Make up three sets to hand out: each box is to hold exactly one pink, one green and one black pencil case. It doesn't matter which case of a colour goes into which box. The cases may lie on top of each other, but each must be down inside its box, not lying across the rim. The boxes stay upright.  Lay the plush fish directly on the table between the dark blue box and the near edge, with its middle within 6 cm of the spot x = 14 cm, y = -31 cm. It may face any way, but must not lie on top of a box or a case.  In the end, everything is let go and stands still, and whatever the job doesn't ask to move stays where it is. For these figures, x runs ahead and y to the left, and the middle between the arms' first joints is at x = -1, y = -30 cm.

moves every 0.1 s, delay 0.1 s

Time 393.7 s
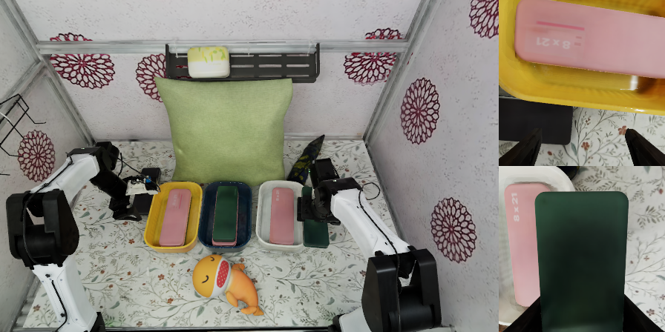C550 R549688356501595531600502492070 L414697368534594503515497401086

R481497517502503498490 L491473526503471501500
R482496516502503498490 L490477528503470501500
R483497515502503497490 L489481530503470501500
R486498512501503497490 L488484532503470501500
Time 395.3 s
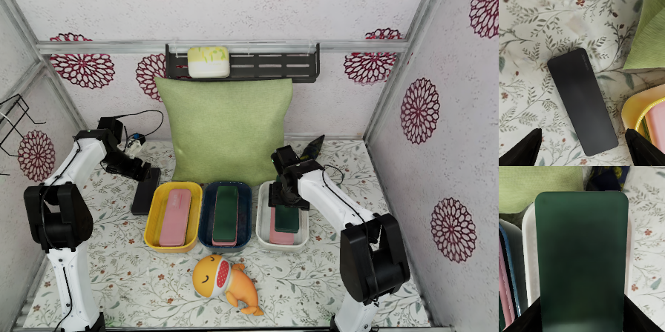C550 R530688367500595532600503492070 L406694397512596527595497470086

R499500502500502496490 L490509521505476503500
R499500503500502496490 L491508517505480503500
R499500503501501497490 L492510513504482502500
R501500502501501497490 L492511510503485503500
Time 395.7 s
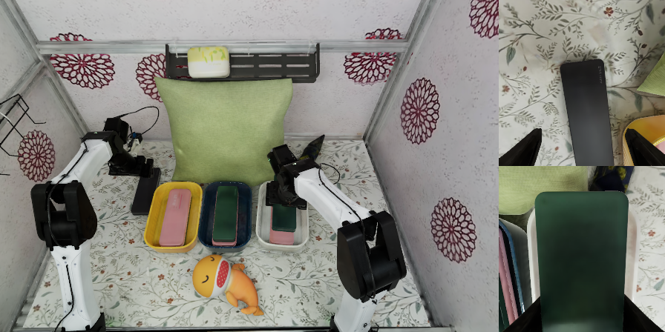C550 R528688368500595532600502492070 L405697401505595530600498492086

R503500501501501496490 L493511509502487503500
R503500501501502496490 L494510508502488503500
R503500501501502497490 L494510507502489503500
R503500501500501497490 L494510506503489503500
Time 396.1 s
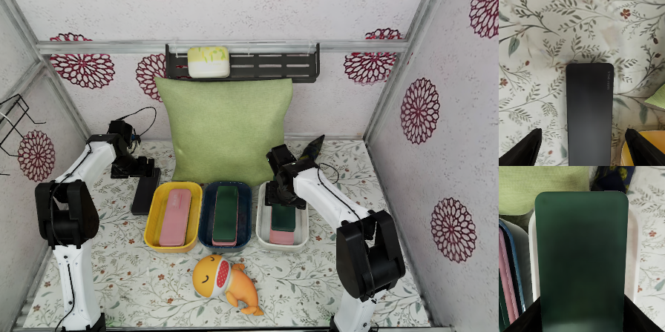C550 R528688368501595532600502491070 L405700402501595530600498504086

R503500501500501497490 L494510506503489503500
R503500501 L494507506503492503500
R502500500 L494501508503495503500
L494500508503497503500
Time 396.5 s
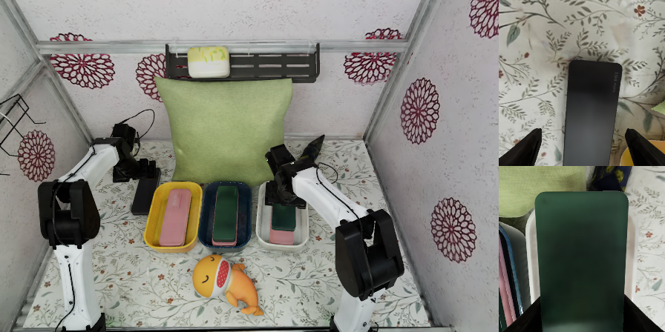C550 R528688368503595532600500491070 L405703402498596530599498511086

L494500507503498503500
L494499507503498503500
L494499507503498503500
L495499506502499502500
